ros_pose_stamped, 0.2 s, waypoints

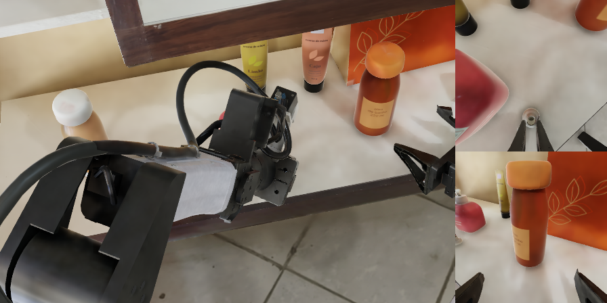R 319 -302 61, 88 45 -14, 46 -89 0, 91. L 341 -85 27, 46 -42 -78, -67 -75 0, 9. Camera -114 33 759, 56 -7 -82, -22 -97 -7
right_pose: {position: {x: 0.3194, y: -0.3018, z: 0.0615}, orientation: {x: -0.733, y: -0.177, z: -0.638, w: 0.156}}
right_gripper: {position: 0.0907}
left_pose: {position: {x: 0.3406, y: -0.0850, z: 0.0269}, orientation: {x: 0.883, y: -0.336, z: 0.306, w: 0.119}}
left_gripper: {position: 0.0094}

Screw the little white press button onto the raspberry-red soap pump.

right_pose: {position: {x: 0.3163, y: -0.2895, z: 0.0769}, orientation: {x: -0.724, y: -0.184, z: -0.642, w: 0.175}}
right_gripper: {position: 0.0512}
left_pose: {position: {x: 0.3363, y: -0.0819, z: 0.0313}, orientation: {x: 0.886, y: -0.336, z: 0.297, w: 0.122}}
left_gripper: {position: 0.0000}
